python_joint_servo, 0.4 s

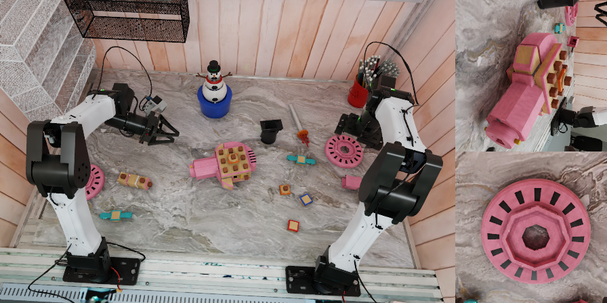R joints -16 113 97 -63 1 9, 408 -424 108, 18 -7 -98, -42 -91 -1, 90. L joints -1 116 86 -59 63 3, 376 145 127, -2 -89 -45, -6 -45 89, 43. Camera -91 -30 853, 50 1 -86, 4 -100 2
right.servo_j([-0.272, 1.981, 1.697, -1.091, 0.023, 0.156])
right.gripper.move(0.090)
left.servo_j([-0.018, 2.031, 1.497, -1.034, 1.106, 0.051])
left.gripper.move(0.043)

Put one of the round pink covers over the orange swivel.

right.servo_j([-0.307, 2.015, 1.630, -0.971, -0.029, -0.137])
